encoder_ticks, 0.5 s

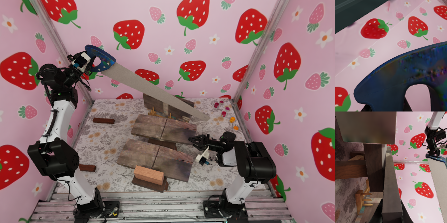R joints -2 100 23 71 -79 -97, 293 -154 160, 24 97 0, -3 0 100, 20. L joints 12 104 106 29 47 30, 499 295 547, 73 -58 35, -15 -64 -75, 28. Camera -122 -29 871, 66 0 -75, 0 -100 0
2021,3185,2313,2860,1147,947,20,2186,3231,3256,2375,2586,2392,28

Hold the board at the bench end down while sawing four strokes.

2018,3215,2289,2881,1143,948,0,2134,3223,3294,2234,2589,2546,0
